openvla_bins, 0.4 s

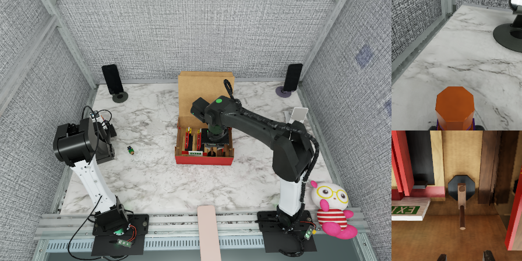R 71 68 849, 0 55 84, 100 3 -2, 25. L -446 -33 1021, -33 -54 77, 93 -30 19, 27. Camera 856, 0 -55 -84

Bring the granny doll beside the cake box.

126 135 116 137 91 112 93 140 123 101 106 130 139 0
